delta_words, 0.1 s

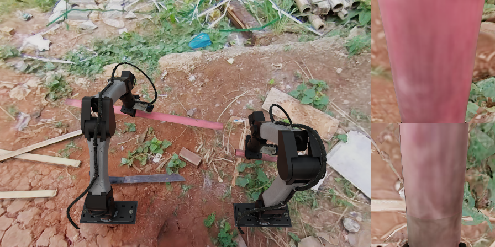R 281 943 371, 0 100 0, -15 0 -99, 37. L -267 956 607, 4 100 7, -22 7 -97, 43. Camera 1044, -1 87 49, 100 1 0

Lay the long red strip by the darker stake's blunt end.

R left 36 down 4 away 9 ccw 3 close 37 L left 41 down 11 away 9 tipnear 1 cw 1 tipright 1 close 43
